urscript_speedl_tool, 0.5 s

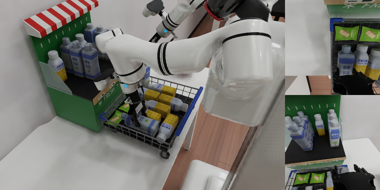R 8 518 891, -50 81 29, 49 -1 87, 61. L -5 652 615, 27 95 -15, 47 1 88, 50. Camera 783, 0 65 76, 100 0 0

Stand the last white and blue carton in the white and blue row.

speedl(in_tool([0.000, 0.000, 0.000, 0.00, 0.00, 0.00]), a=5) # right
rq_move(2) # right
speedl(in_tool([-0.016, -0.001, -0.044, 0.01, 0.00, 0.00]), a=5) # left
rq_move(218) # left
